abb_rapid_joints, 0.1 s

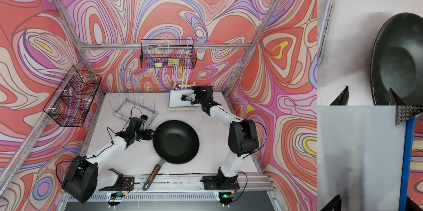R joints 11 105 76 6 -5 -86, 544 -188 215, 89 25 -38, 39 1 92, 75. L joints -26 71 39 -14 18 -19, 274 109 108, 44 -57 -70, -37 -82 43, 49. Camera -122 58 884, 63 0 -78, -1 -100 0
T_ROB_R: MoveAbsJ [10.8,104.9,76.5,6.1,-4.6,-86.2], vmax, fine, tool0;
T_ROB_R: g_MoveTo 75.1;
T_ROB_L: MoveAbsJ [-26.4,71.4,38.6,-14.3,18.4,-18.8], vmax, fine, tool0;
T_ROB_L: g_MoveTo 49.4;

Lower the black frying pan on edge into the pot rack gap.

T_ROB_R: MoveAbsJ [11.0,104.0,76.5,7.5,-4.3,-86.0], vmax, fine, tool0;
T_ROB_R: g_MoveTo 74.7;
T_ROB_L: g_MoveTo 49.7;
